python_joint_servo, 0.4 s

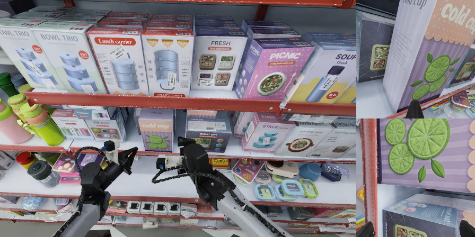R joints 38 65 48 -8 12 -75, 317 -30 440, 83 37 -42, 45 2 90, 89. L joints 5 58 15 44 37 -18, 315 154 422, 84 -54 1, -51 -80 31, 0. Camera -62 -31 1005, 70 2 -72, 4 -100 2
right.servo_j([0.657, 1.128, 0.829, -0.146, 0.212, -1.302])
right.gripper.move(0.089)
left.servo_j([0.082, 1.011, 0.258, 0.766, 0.643, -0.322])
left.gripper.move(0.000)

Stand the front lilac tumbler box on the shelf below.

right.servo_j([0.656, 1.130, 0.841, -0.135, 0.204, -1.304])
left.servo_j([0.077, 1.009, 0.273, 0.792, 0.640, -0.326])
